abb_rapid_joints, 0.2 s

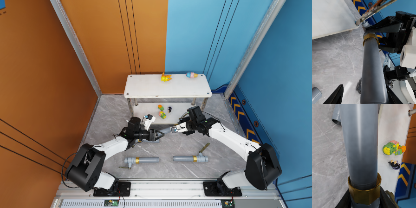R joints 29 83 59 -28 -10 -80, 323 -94 149, 45 44 -78, 78 23 58, 41. L joints -26 83 35 17 47 -29, 268 33 150, 20 -92 -35, -55 -40 74, 61. Camera -124 53 893, 65 1 -76, 0 -100 -1
T_ROB_R: MoveAbsJ [28.8,83.2,59.5,-28.1,-9.9,-79.8], vmax, fine, tool0;
T_ROB_R: g_MoveTo 40.7;
T_ROB_L: MoveAbsJ [-25.9,82.9,35.4,17.2,47.2,-28.6], vmax, fine, tool0;
T_ROB_L: g_MoveTo 61.0;

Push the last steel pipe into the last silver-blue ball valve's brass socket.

T_ROB_R: MoveAbsJ [28.8,83.2,59.5,-28.1,-9.8,-79.8], vmax, fine, tool0;
T_ROB_R: g_MoveTo 0.0;
T_ROB_L: MoveAbsJ [-28.1,81.2,27.1,40.0,39.3,-38.9], vmax, fine, tool0;
T_ROB_L: g_MoveTo 75.4;
